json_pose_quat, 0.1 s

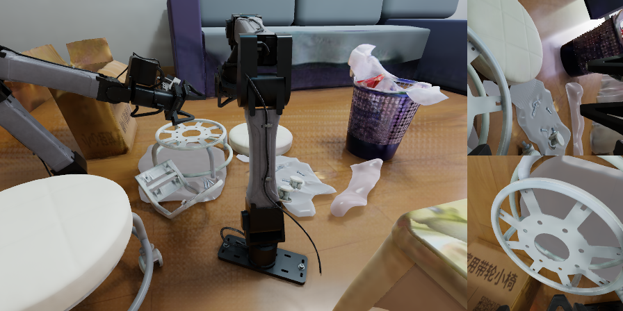R 354 -38 253, 20 49 -85, -76 -47 -45, 45. L 302 25 235, 71 -61 -35, -8 -56 82, 86. Camera -361 -340 488, 81 29 -50, 34 -94 0
{"right": {"position": [0.354, -0.038, 0.253], "rotation": [0.274, -0.857, 0.435, 0.025], "gripper": 0.045}, "left": {"position": [0.302, 0.025, 0.235], "rotation": [0.445, 0.808, 0.147, 0.357], "gripper": 0.086}}

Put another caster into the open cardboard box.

{"right": {"position": [0.350, -0.048, 0.244], "rotation": [0.259, -0.874, 0.411, 0.011], "gripper": 0.076}, "left": {"position": [0.304, 0.027, 0.249], "rotation": [0.463, 0.789, 0.147, 0.376], "gripper": 0.087}}
